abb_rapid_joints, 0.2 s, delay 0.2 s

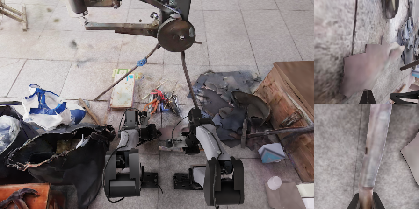R joints 4 66 35 -61 -11 -93, 141 -88 38, -6 20 -98, 99 13 -4, 17. L joints 5 69 23 -23 47 -17, 214 36 44, 30 -70 -65, 9 -66 75, 0. Camera -154 39 933, 52 1 -86, 3 -100 0
T_ROB_R: MoveAbsJ [4.0,66.2,35.2,-61.0,-10.7,-93.4], vmax, fine, tool0;
T_ROB_R: g_MoveTo 16.8;
T_ROB_L: MoveAbsJ [4.5,69.3,23.1,-22.8,46.7,-17.2], vmax, fine, tool0;
T_ROB_L: g_MoveTo 0.0;

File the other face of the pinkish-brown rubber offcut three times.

T_ROB_R: MoveAbsJ [5.4,68.3,32.8,-56.7,-13.2,-95.9], vmax, fine, tool0;
T_ROB_R: g_MoveTo 0.0;
T_ROB_L: MoveAbsJ [4.3,67.8,24.3,-25.1,47.3,-18.4], vmax, fine, tool0;
